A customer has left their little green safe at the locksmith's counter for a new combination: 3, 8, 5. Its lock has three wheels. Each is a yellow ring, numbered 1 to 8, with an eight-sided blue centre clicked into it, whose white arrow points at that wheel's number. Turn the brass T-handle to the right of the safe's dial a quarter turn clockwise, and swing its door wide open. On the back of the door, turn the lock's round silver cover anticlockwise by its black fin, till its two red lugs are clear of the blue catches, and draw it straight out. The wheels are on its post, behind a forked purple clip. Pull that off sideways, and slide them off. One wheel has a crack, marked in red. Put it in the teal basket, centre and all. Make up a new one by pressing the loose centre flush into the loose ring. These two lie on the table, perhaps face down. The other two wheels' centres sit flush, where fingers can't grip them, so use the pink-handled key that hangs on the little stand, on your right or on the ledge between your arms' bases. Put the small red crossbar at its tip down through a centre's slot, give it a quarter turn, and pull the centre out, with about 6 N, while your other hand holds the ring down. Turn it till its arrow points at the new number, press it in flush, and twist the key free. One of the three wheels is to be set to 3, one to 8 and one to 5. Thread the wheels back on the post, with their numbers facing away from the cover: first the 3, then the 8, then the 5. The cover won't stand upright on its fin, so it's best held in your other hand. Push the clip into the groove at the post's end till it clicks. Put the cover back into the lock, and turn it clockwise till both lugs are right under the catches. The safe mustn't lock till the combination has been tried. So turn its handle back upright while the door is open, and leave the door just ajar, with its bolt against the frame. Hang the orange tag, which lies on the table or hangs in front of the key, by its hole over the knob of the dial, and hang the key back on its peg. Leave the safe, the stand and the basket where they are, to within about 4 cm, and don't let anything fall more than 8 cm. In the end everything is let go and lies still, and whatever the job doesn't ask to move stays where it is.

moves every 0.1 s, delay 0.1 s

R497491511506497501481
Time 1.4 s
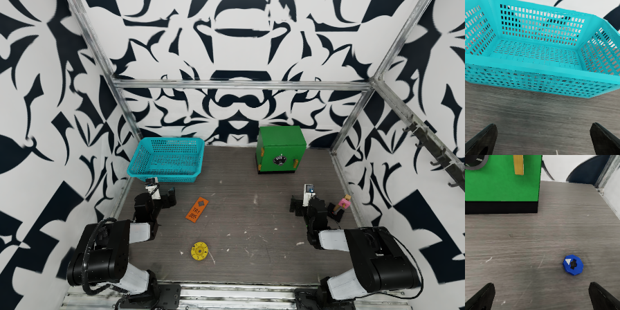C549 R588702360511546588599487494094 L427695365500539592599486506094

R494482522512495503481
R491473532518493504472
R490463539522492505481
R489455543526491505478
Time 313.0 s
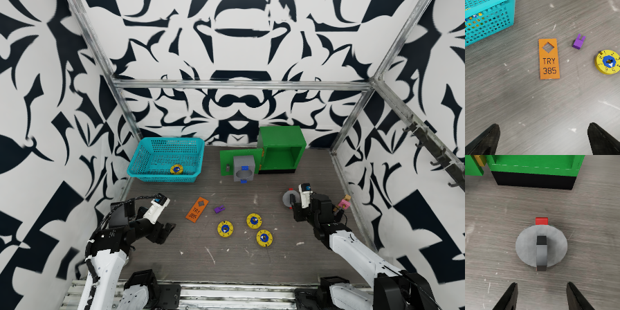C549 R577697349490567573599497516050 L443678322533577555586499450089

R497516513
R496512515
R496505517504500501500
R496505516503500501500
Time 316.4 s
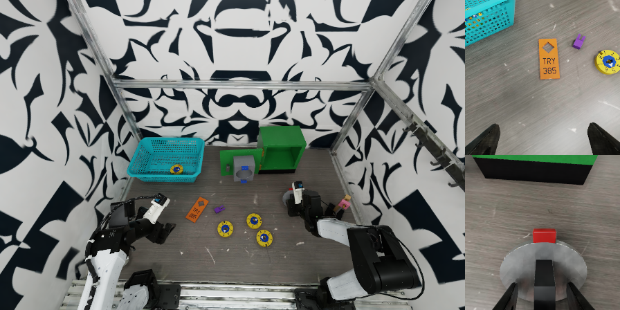C549 R576709359490568573599498516050 L443678322533577555586499450089

R499499502
R499499502
R499499502
R499499502
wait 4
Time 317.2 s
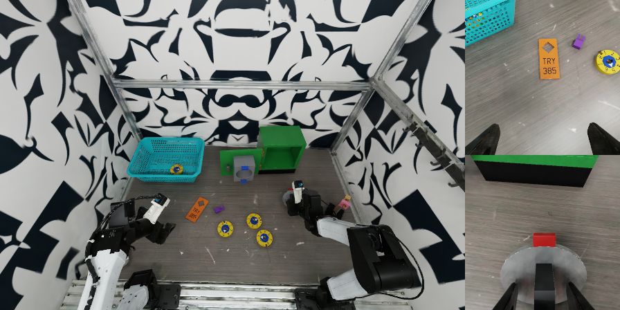C549 R576708359489568573599498516050 L443678322533577555586499450089

hold
hold
R500500500500500500460
R500500499500500500460
R500500499500500500469
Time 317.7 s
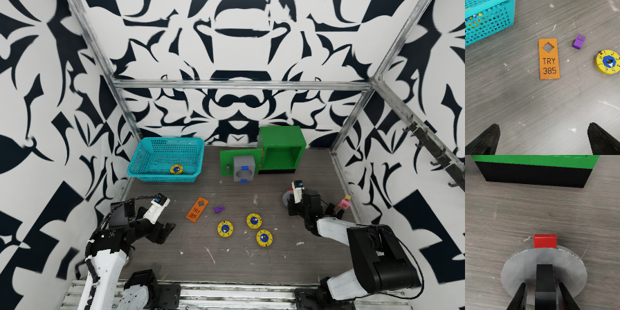C549 R576708359489568573599498517014 L443678322533577555586499450089

R500500499500500500487
R500500499500500500487
R500500499500500500487
R501487496
R501473493
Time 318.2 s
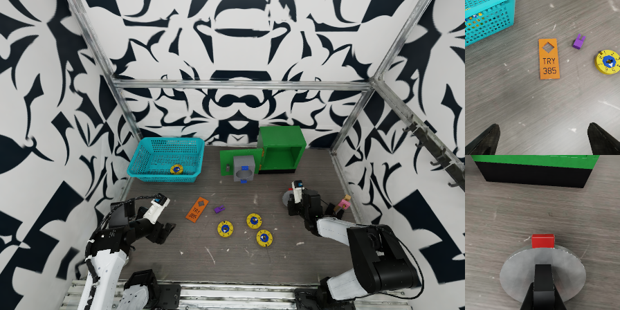C549 R576708359489568573599498517014 L443678322533577555586499450089

R502460490
R503449491
R507443487510497503490
R511444479516495505490
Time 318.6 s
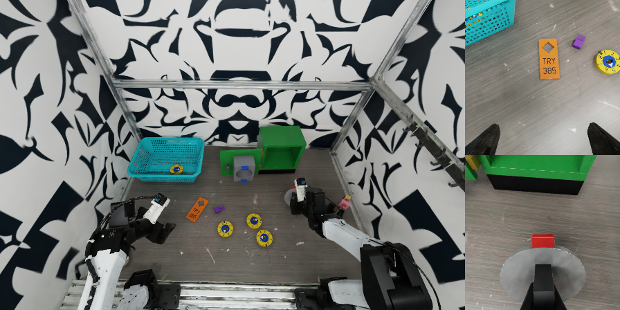C549 R575695356488566574598498517014 L443678322533577555586499450089

R518444468524491507490
R521444461530487509490
R519441459535484510490 L522505499499508504500
R513434461540480510490 L543509499499516508500
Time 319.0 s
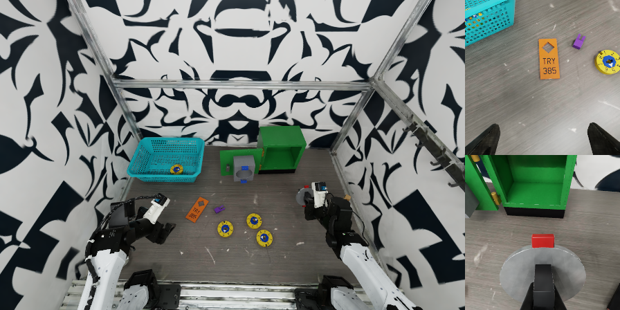C549 R586679345482543588598503519014 L444678322533577555586500449089

R507428461543477509490 L559513498498522511500
R503425459544475508490 L556516500498518512500
R492443469533477504490 L552518504499515513500
R482461479522480500490 L552516507500514513500
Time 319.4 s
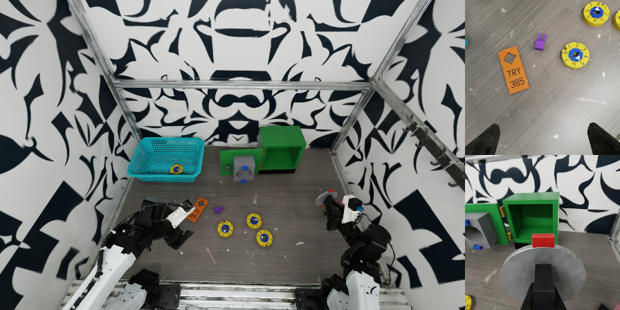C549 R595661335472503596596503528014 L467683317540583539563505423089

R478477488512484497490 L554511510503515513500
R486487492507491497490 L557504513505516511500
R494495495504496498490 L560502513506517510500
R497498497 L562503512505518509500
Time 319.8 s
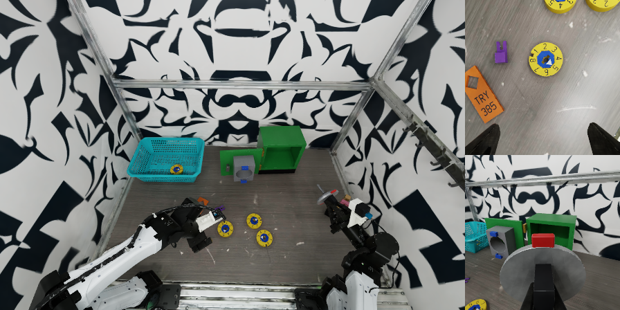C549 R589655333458496591591498542014 L485689316535590527542510410089

R499499498 L563506509504520510500
L563507507503521510500
L563508505503523511500
L562510503502524512500
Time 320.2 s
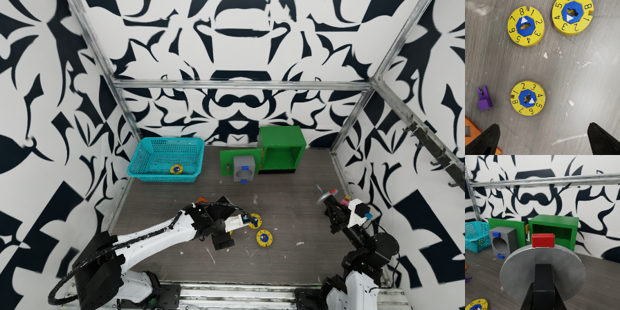C549 R589654333457495590590497543014 L507692317532593519520513403089

L559513500501525513500
L556515497500526515500
L554516495499526516500
L553517494499527517500
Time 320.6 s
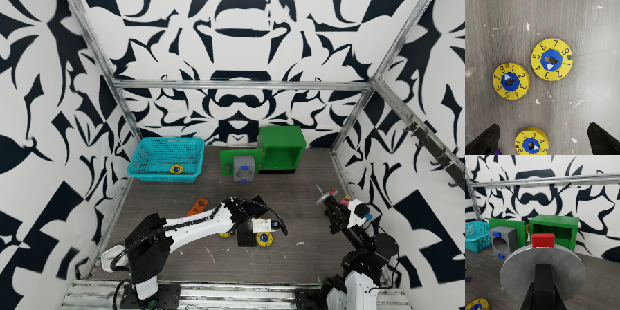C549 R589655333457495590590497543014 L530695318527595512493514401089

L530514493499519514500
L506511493499511511500
L487507493499505509500
L488504496499503507500
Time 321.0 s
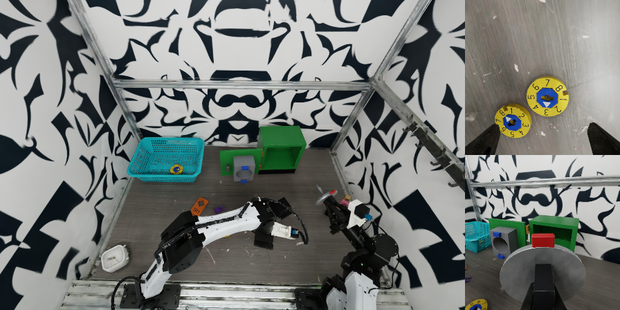C549 R589654333457494590590496543014 L539698316521597508477513404089

L492503498500502505500
L494502499500501504500
L496502499500501503500
L496502500501501503500
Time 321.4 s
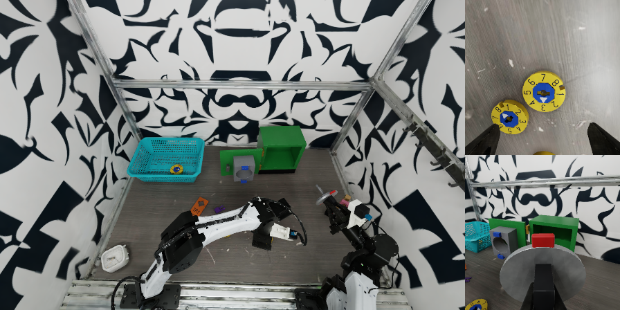C549 R589655333457494590590496543014 L538698316519598507476512404089

L496502500501501503500
L496502500501501503500
L496502500501501503500
L496502500501501503500
L496502500501500503500
L496502501
L497501501
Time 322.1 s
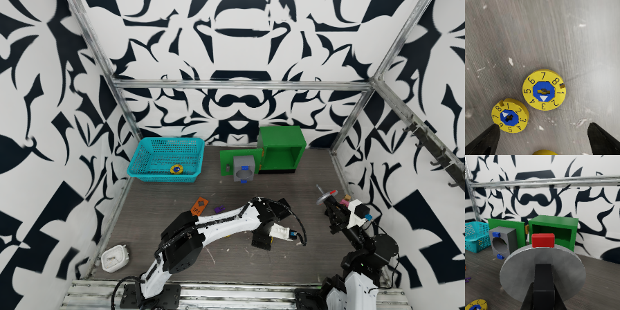C549 R589654333457494590590496543014 L538698316518598508475512404089

L498501501
hold
hold
hold
hold
